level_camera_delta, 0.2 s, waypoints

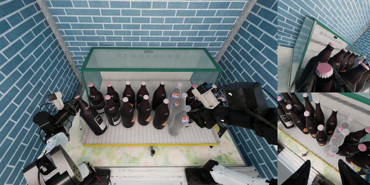R 234 411 255, -39 71 58, 82 -1 57, 59. L -327 523 393, 44 -6 90, 75 -52 -40, 33. Camera 798, 1 76 65, 100 -1 0

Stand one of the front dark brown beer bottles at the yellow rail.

R500500500500500500501 L519475479522495525467
